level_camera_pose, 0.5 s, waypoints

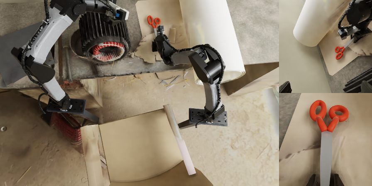R 113 925 607, -18 51 84, 98 4 18, 26. L -66 594 539, 76 54 35, -27 76 -59, 93. Camera 947, 0 96 27, 100 0 0
R528731402482551584598504518026 L484648385576554535473576441093

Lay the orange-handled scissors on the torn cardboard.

R532731402487552584599499516052 L483650385575556534472575440093
